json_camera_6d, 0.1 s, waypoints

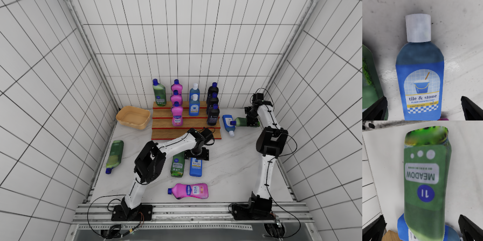R 479 -10 1044, 10 31 94, -2 95 -31, 92. L 95 228 872, 9 60 79, 99 3 -14, 91. Camera 889, -1 -64 -76
{"right": {"position": [0.479, -0.010, 1.044], "rotation": [0.995, -0.017, -0.103, -0.017, 0.950, -0.313], "gripper": 0.092}, "left": {"position": [0.095, 0.228, 0.872], "rotation": [0.110, -0.798, 0.592, 0.990, 0.033, -0.140], "gripper": 0.091}}

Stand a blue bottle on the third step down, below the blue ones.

{"right": {"position": [0.479, -0.010, 1.044], "rotation": [0.994, -0.030, -0.106, -0.004, 0.951, -0.309], "gripper": 0.092}, "left": {"position": [0.095, 0.232, 0.878], "rotation": [0.108, -0.796, 0.596, 0.990, 0.032, -0.137], "gripper": 0.092}}
